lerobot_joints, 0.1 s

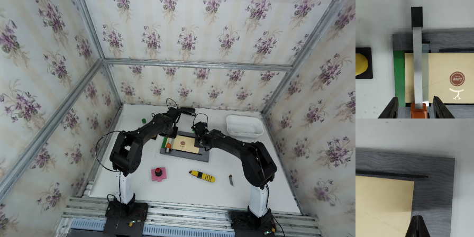R joints 37 115 81 -34 17 36, 392 -66 61, 47 -2 -88, -4 -100 0, 0. L joints -25 112 88 -46 -6 -17, 412 136 100, 34 -5 -94, -13 -99 0, 44. Camera -127 58 889, 65 4 -76, 7 -100 1
{"right_j1.pos": 36.6, "right_j2.pos": 115.4, "right_j3.pos": 81.0, "right_j4.pos": -34.0, "right_j5.pos": 17.2, "right_j6.pos": 36.5, "right_grip.pos": 0, "left_j1.pos": -24.9, "left_j2.pos": 111.8, "left_j3.pos": 87.6, "left_j4.pos": -46.5, "left_j5.pos": -6.1, "left_j6.pos": -16.5, "left_grip.pos": 47}

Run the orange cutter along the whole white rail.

{"right_j1.pos": 36.6, "right_j2.pos": 115.4, "right_j3.pos": 81.0, "right_j4.pos": -34.0, "right_j5.pos": 17.2, "right_j6.pos": 36.5, "right_grip.pos": 0, "left_j1.pos": -26.3, "left_j2.pos": 106.0, "left_j3.pos": 81.4, "left_j4.pos": -45.7, "left_j5.pos": -6.2, "left_j6.pos": -18.4, "left_grip.pos": 47}
